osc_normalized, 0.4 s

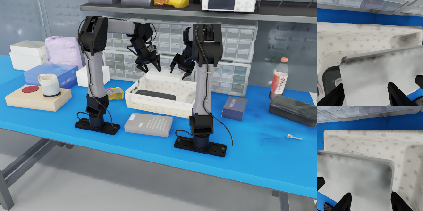R 340 -44 161, 26 43 -87, 9 -90 -42, 60. L 345 87 163, 26 -37 -89, -8 -93 36, 66. Camera -820 -332 635, 83 28 -48, 32 -95 0

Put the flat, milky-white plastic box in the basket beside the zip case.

[0.151, 0.009, -0.052, -0.013, 0.020, -0.034, -0.31, 0.181, 0.030, -0.049, 0.052, 0.004, 0.003, -0.43]
